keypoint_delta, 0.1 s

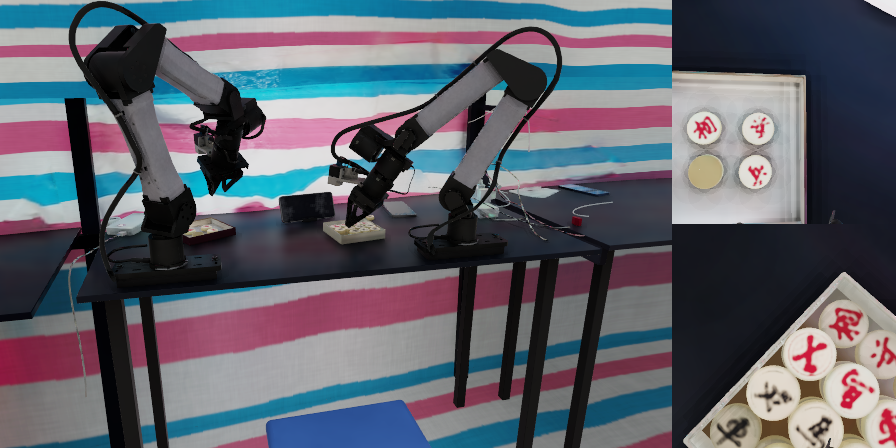R 40 329 1121, -50 84 21, 40 0 92, 34. L -281 260 1150, -30 83 46, 74 -11 67, 31. Camera 377, 0 29 96, 100 0 0

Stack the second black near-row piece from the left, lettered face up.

R499508500511505499507505491 L500500500497500497503499503
